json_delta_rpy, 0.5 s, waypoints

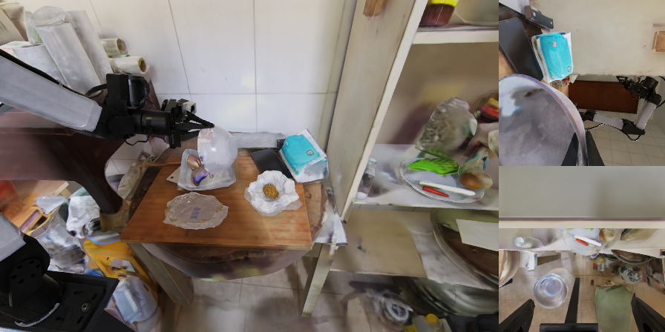R 277 -446 309, 47 0 -88, 0 -100 0, 92. L 347 162 174, 19 -97 -18, 0 -18 98, 5. Camera -90 -5 418, 76 13 -63, 12 -99 -6

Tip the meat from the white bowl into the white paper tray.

{"right": {"position": {"x": 0.0, "y": 0.0, "z": 0.1}}, "left": {"position": {"x": 15.7, "y": -21.6, "z": 61.5}, "rotation": {"roll": 19.0, "pitch": -3.6, "yaw": -1.2}, "grip": 0.00}}
